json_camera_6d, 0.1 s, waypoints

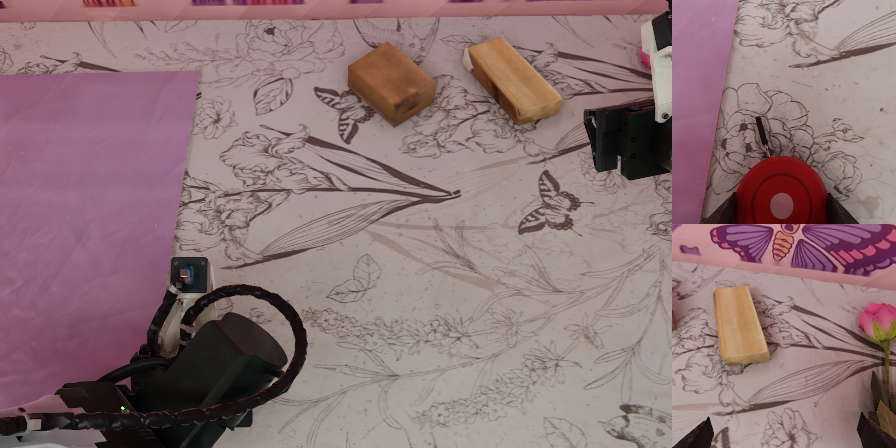R 297 -113 766, -17 -41 90, 98 -19 9, 84. L -124 123 720, -3 -20 98, 100 0 3, 50. Camera 703, -4 -53 -85
{"right": {"position": [0.297, -0.113, 0.766], "rotation": [-0.136, -0.890, -0.435, 0.976, -0.194, 0.093], "gripper": 0.084}, "left": {"position": [-0.124, 0.123, 0.720], "rotation": [0.009, -0.979, -0.204, 0.999, 0.002, 0.034], "gripper": 0.050}}

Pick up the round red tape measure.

{"right": {"position": [0.253, -0.147, 0.807], "rotation": [-0.321, -0.877, -0.358, 0.890, -0.408, 0.202], "gripper": 0.083}, "left": {"position": [-0.095, 0.091, 0.716], "rotation": [0.250, -0.930, -0.270, 0.927, 0.311, -0.211], "gripper": 0.009}}
